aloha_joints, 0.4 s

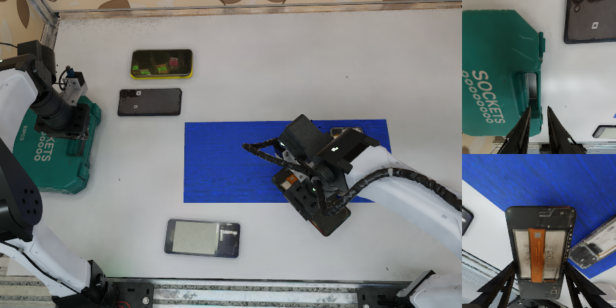R joints 41 91 61 -56 -1 0, 211 -117 78, 4 6 -100, 67 -75 -2, 73. L joints 13 110 84 -65 0 16, 346 393 83, 0 0 -100, -4 -100 0, 27. Camera -1 -5 847, 36 7 -93, 2 -100 -6
[0.235, 1.917, 1.471, -1.126, -0.004, 0.285, 0.29, 0.719, 1.596, 1.067, -0.976, -0.014, -0.005, 0.78]

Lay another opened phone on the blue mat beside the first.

[0.235, 1.917, 1.471, -1.126, -0.004, 0.285, 0.27, 0.619, 1.760, 1.233, -0.958, 0.042, 0.498, 0.67]
